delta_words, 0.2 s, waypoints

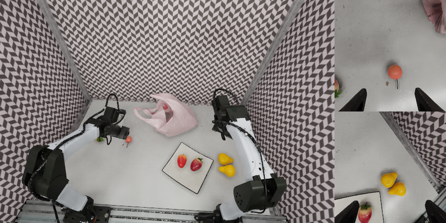R 309 618 418, 47 84 27, 74 -21 -64, 91. L -236 758 513, 14 85 50, 96 1 -28, 66. Camera 881, 2 75 66, 100 -2 0

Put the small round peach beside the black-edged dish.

R right 0 open 1 L right 5 down 15 near 2 tipnear 3 cw 1 tipleft 1 open 1
